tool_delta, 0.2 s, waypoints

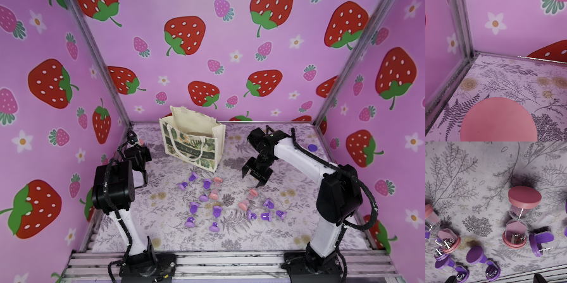R 159 745 404, -26 96 -12, 78 14 -61, 61. L -359 774 607, -24 27 93, 97 1 24, 36. Camera 880, 0 77 64, 100 0 0

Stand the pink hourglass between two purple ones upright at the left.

R496524534485484512501 L513500499500512499464
